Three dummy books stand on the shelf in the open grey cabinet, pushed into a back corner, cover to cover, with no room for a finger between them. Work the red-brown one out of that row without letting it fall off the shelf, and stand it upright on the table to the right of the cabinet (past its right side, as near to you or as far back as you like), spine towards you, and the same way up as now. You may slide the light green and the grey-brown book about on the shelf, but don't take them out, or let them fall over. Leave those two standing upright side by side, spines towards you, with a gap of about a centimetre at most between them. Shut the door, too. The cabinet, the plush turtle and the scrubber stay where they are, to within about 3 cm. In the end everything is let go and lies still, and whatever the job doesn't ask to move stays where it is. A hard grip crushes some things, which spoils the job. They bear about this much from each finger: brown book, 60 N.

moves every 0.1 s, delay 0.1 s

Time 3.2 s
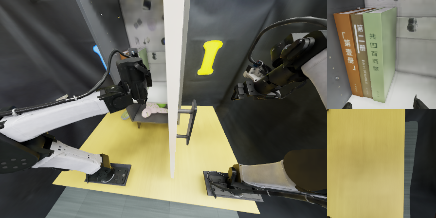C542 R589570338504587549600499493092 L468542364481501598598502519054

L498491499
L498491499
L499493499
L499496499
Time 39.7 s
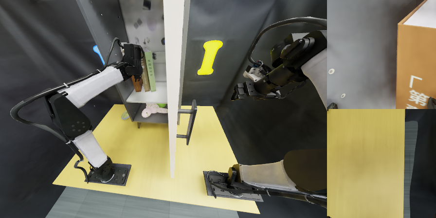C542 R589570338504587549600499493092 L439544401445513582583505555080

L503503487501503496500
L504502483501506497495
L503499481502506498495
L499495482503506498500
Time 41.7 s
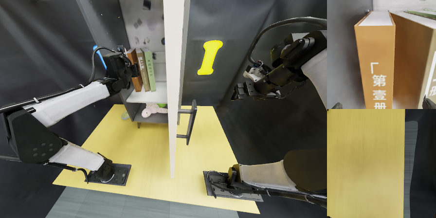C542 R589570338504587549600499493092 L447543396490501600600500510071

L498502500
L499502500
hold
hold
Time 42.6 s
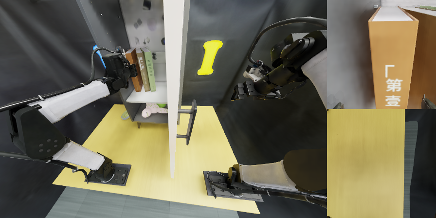C542 R589570338504587549600499493092 L443545402489503599599501511066

L507493527502504499500
L506492523502503499500
L506492520502503499495
L506493518502502499495
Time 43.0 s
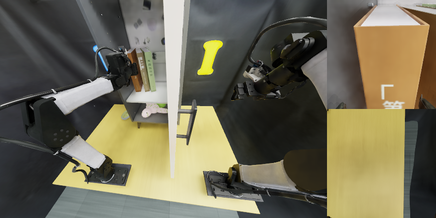C542 R589570338504587549600499493092 L443545409490503599600501510061

L506494517502502499500
L505495516
L505495516
L505494516
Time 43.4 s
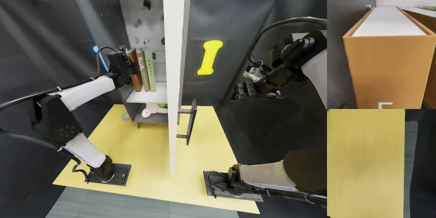C542 R589570338504587549600499493092 L443545412490503599600501510059

L505494513
L505495510
L505495508
L505495508502502499491
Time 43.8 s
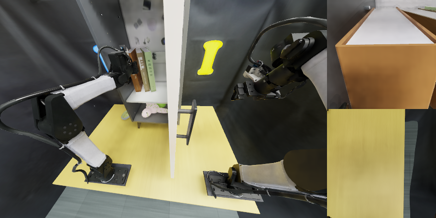C542 R589570338504587549600499493092 L443545413491502600600501509059

L505495508502502499491
L504498506501501499482
L502497503501501499482
L501496501501500499482
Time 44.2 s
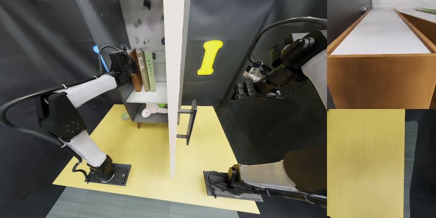C542 R589570338504587549600499493092 L444545415492502600600501508041

L501496501501500499482
L501496501501500499491
L501496501501500499491
L501496501501500499491
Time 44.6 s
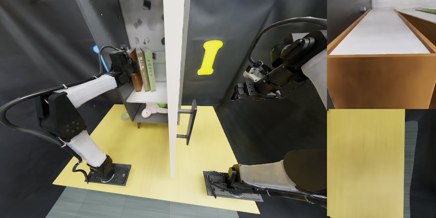C542 R589570338504587549600499493092 L444545415492502600600501508041

L501496501
L501496501
L501497501
L501496501
L501497501
L501496501
L501496501
L501497501
L501496501
L501497501
L501496501
L501496501
L503493492501502499490
L506489483501503499490
L508487473501505499490
L508486463501506499490
L512486460502508499490
L517486462502510499490
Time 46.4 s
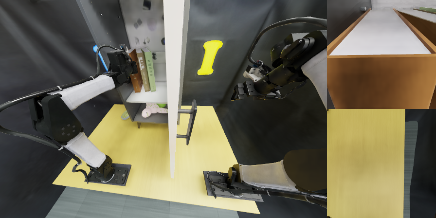C542 R589570338504587549600499493092 L444544411493503600600501507041

L523489469502512499490
L526492474502514499490
L530494478501514499490
L533494479501514499490
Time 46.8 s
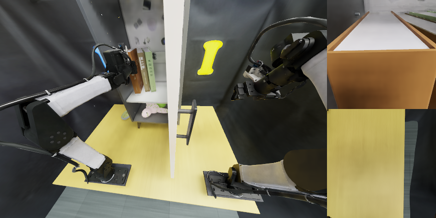C542 R589570338504587549600499493092 L448542405499502600600501501041

L529494481501513499490
L527493482502512499490
L524493483502510499490
L524493483501510499490
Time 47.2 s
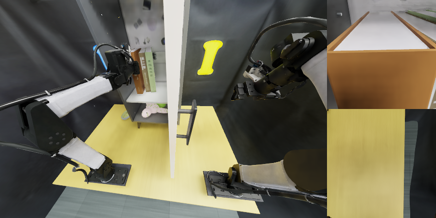C542 R589570338504587549600499493092 L453542404505503600600502495041

L521493484501509498490
L519493485502509498490
L519493485502508498490
L521493485502509498490
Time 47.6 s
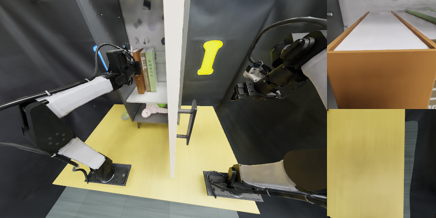C542 R589570338504587549600499493092 L455542403507503600600502492041

L523493485502509498490
L519493486501508497490
L516493487501507497490
L514493488501507497490
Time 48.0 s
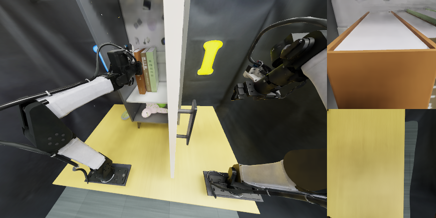C542 R589570338504587549600499493092 L458542402510503599599503490041

L513493488501506497490
L513493488501506497490
L513493488502506497490
L512493489501506497490
